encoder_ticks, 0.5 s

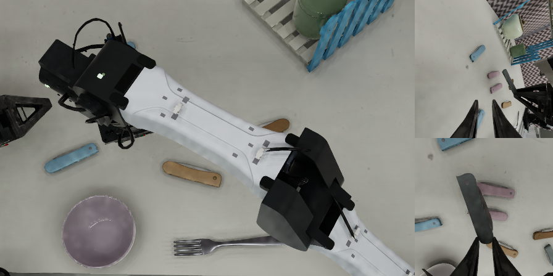R joints 58 146 144 -84 14 43, 292 110 80, 24 -5 -97, 28 -95 12, 20. L joints 22 87 34 -8 59 -4, 315 273 76, 55 -71 -44, -14 -60 79, 21. Camera -2 -3 853, 32 1 -95, 1 -100 -1
2713,3706,3683,1097,2206,2533,20,2298,3038,2436,1957,2722,2005,21

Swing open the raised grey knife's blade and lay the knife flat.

2714,3733,3696,1094,2215,1689,0,2298,3038,2436,1957,2723,2004,20
